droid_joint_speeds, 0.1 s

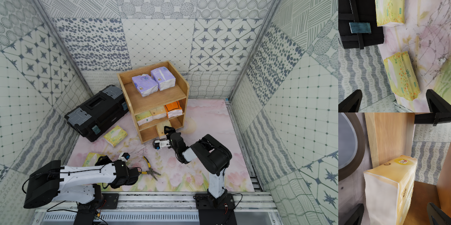R joints 37 109 36 51 11 -86, 382 -53 56, 83 40 -39, 35 17 92, 87. L joints -67 76 35 -80 -53 -40, 159 277 105, 60 60 -53, -35 -40 -85, 90. Camera -107 -65 881, 63 0 -78, 0 -100 0

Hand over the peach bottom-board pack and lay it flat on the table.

[0.01, 0.12, 0.21, -0.09, 0.02, 0.00, 0.07, -0.02, -0.64, 0.17, 1.00, 0.02, 1.90, 0.00]
